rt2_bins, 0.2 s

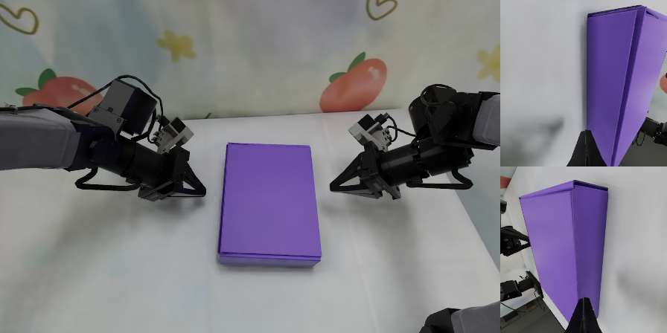R 273 -228 73, 9 71 -69, -7 -69 -72, 0. L 293 18 42, -7 -72 -69, -9 -68 72, 0. Camera 33 -24 541, 52 -9 -85, -8 -99 6

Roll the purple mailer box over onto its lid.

0 128 126 125 131 128 127 255 128 127 127 128 128 128 255
